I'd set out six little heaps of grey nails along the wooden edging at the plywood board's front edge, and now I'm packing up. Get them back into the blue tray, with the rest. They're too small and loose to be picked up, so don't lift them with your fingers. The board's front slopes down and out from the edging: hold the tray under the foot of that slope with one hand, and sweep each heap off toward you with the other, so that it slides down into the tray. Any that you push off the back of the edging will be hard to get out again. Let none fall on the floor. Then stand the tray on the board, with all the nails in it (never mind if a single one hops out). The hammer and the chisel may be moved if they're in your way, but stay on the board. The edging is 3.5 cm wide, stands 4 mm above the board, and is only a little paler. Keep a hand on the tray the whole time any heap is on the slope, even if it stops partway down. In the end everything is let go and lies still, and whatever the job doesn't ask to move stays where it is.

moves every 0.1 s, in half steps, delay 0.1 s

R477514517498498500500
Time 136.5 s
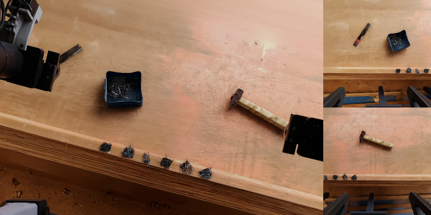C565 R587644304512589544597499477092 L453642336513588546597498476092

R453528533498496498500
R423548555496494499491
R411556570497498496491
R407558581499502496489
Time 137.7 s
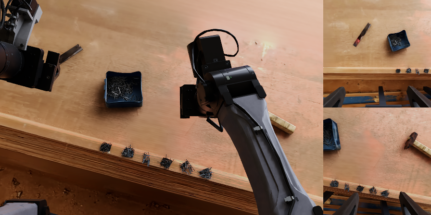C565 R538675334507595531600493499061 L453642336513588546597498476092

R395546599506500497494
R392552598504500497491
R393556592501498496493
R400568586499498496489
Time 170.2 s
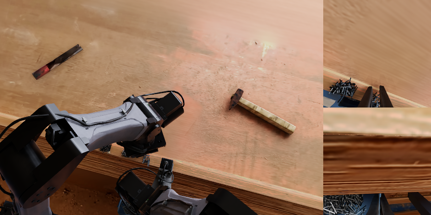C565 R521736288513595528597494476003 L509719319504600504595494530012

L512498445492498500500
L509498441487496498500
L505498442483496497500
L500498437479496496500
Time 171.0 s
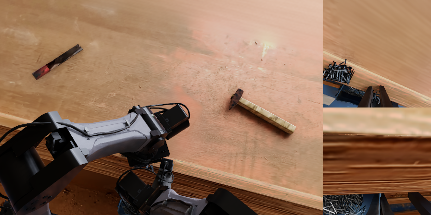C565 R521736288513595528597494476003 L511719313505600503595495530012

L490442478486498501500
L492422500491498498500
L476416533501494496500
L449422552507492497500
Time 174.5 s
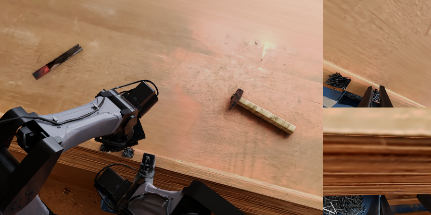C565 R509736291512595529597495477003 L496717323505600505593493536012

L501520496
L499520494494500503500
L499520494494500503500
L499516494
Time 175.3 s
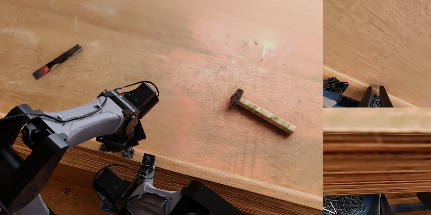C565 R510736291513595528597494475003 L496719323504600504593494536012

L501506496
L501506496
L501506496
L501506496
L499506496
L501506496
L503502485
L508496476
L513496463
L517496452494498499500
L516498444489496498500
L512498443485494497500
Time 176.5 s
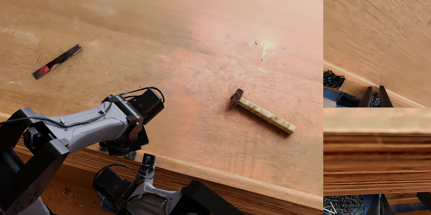C565 R510736291513595529597494475003 L498719321503600506594495533012

L507498440481494495500
L502498436477494494500
L499498443479494496500
L495496450481494497500
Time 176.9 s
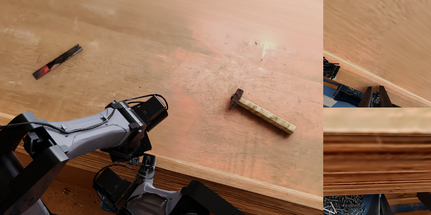C565 R510736291513595529597494475003 L500719316504600504594495534012

L494478458484496499500
L491460463484496499500
L485438485488496500500
L486416511491496498500
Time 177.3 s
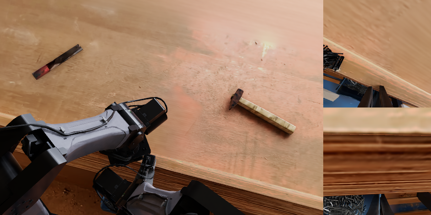C565 R510736291513595529597494475003 L499718313503600500594497534012

L457418541499486496500
L421432554506480497500
L400458543504480499500
L405476536504486501500
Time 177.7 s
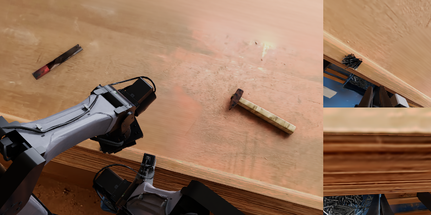C565 R510736291513595529597494475003 L492709320506600502590494543012

L424496518
L443506511
L468500504500506502500
L484494503502506500500
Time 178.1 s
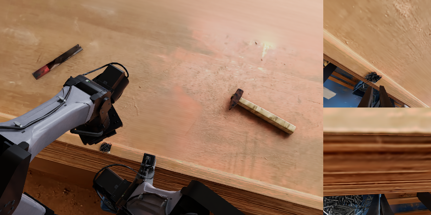C565 R510736291513595529597494475003 L481709325504600502587496549012

L494490503
L496490503
L496490503
L496490503
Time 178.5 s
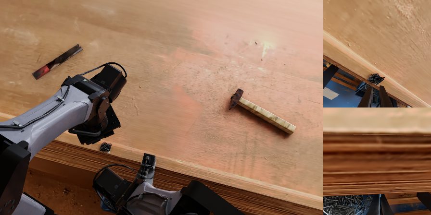C565 R510736291513595529597494475003 L480709325504600502588496547012

L496490503
L498492502
L498494500
hold
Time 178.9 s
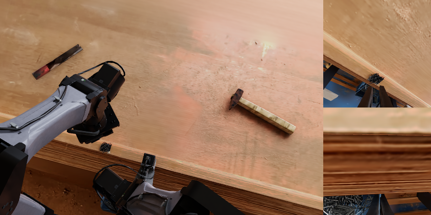C565 R510736291513595529597494475003 L480708325504600503588495546012

hold
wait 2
R483500505 L500526498
R465500509 L502552500
R442500515 L502560502
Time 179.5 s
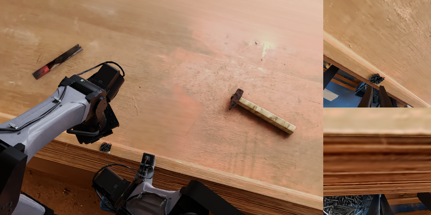C565 R508736292513595529597494476003 L479709325504600503588495546012

R434500515 L506558509
R445502508497504496498 L509544513
R460502504497506494498 L509534515
R489504496495508495498 L508524511
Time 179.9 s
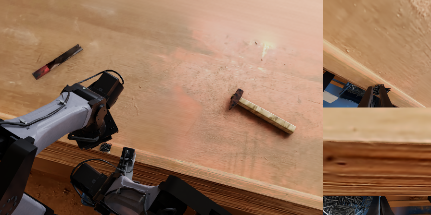C565 R495736296510595530598497479003 L479716324504600503588495546012

R507504493495508493498 L508520509
R519504490497508494498 L511518494
R515504493497506494498 L515516483
R511504494497506496498 L519516470
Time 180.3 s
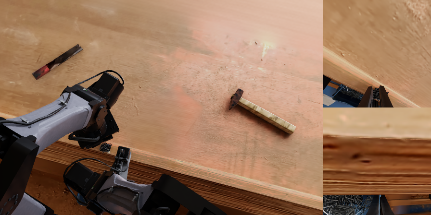C565 R493736295511595529597495478003 L479717324505600504588494546012

R511504496497506496498 L526512467
R511504496 L528508464496496499500
R508502499 L525508461489494498500
R504500499 L518510458485494499500
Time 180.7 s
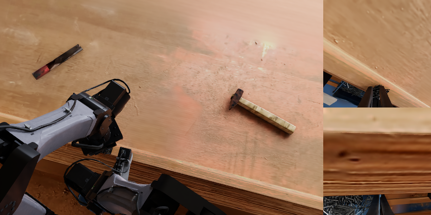C565 R494736295513595528597494476003 L482718320504600504589494544012

L513510453481494497500
L510508455483496497500
L506508458484496499500
L505490460484496499500
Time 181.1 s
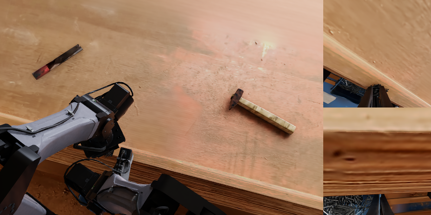C565 R495736295513595528597494476003 L483718319505600503589494546012

L504472467485496499500
L496460489490502500500
L493454518498506498500
L488450545502512500500
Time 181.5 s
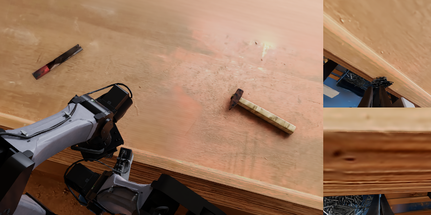C565 R495736295513595528597494476003 L482715316504600499589497546012

L480448557504516499500
L479452553504520501500
L480462546505520503500
L488480523501518504500
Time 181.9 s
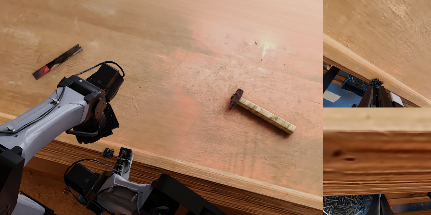C565 R495736295513595528597494476003 L480707326506600504591493541012

L494492509497512505500
L498500502495508505500
L501500504496504503500
L501500506
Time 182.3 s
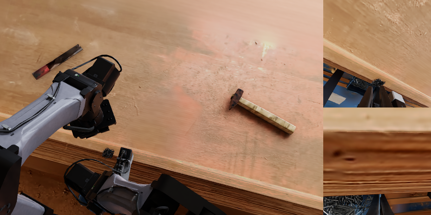C565 R495736295513595528597494476003 L478705327506600505593493536012

L503500506
L503502506
L501502504
hold
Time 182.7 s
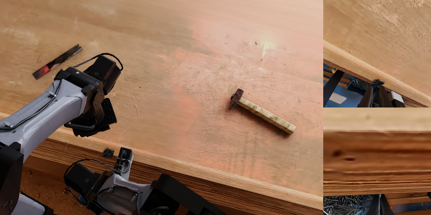C565 R495736295513595528597494476003 L479705328505600504593494535012

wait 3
L505510493
L510520488
L516532479
L521544472
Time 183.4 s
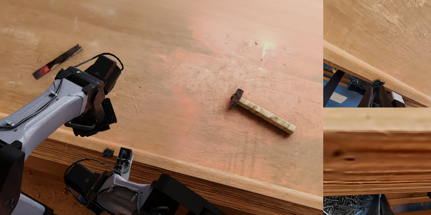C565 R495736295513595528597494476003 L479705327505600503594495535012

L525550471
L523548481
L519540490504494497500
L513538495504494497500
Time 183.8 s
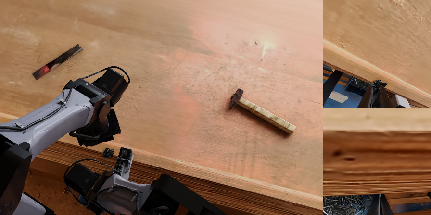C565 R495736295513595528597494476003 L481711323503600501594496533012

L512534498504494497500
L510534498504496497500
L509532496
L507524497
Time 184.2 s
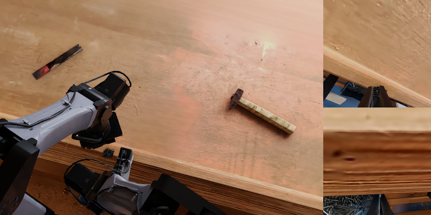C565 R495736295513595528597494476003 L481715323504600502594496534012

L507524497
L507526497
L505528495
L505524493
